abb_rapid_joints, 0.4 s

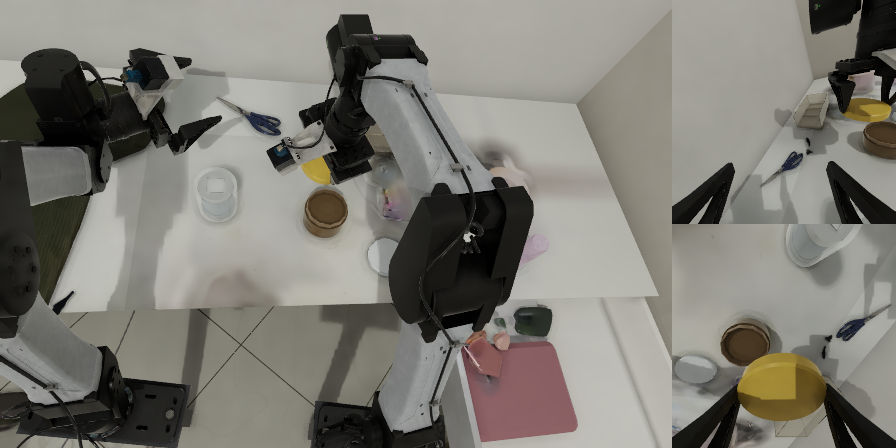R joints 19 117 107 -71 -5 -108, 402 -48 148, 13 14 -98, 79 59 18, 81. L joints 14 101 47 44 62 30, 437 160 204, 67 -74 -7, -70 -61 -37, 93. Camera -5 -5 699, 46 -12 -88, 10 -98 18
T_ROB_R: MoveAbsJ [18.7,116.6,107.1,-71.3,-4.8,-107.7], vmax, fine, tool0;
T_ROB_R: g_MoveTo 81.4;
T_ROB_L: MoveAbsJ [14.3,100.5,46.9,44.5,61.9,29.6], vmax, fine, tool0;
T_ROB_L: g_MoveTo 93.4;

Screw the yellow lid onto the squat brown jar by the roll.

T_ROB_R: MoveAbsJ [19.5,117.2,103.1,-76.3,0.0,-115.6], vmax, fine, tool0;
T_ROB_R: g_MoveTo 41.2;
T_ROB_L: MoveAbsJ [14.1,100.3,45.7,44.0,60.8,31.1], vmax, fine, tool0;
T_ROB_L: g_MoveTo 94.1;
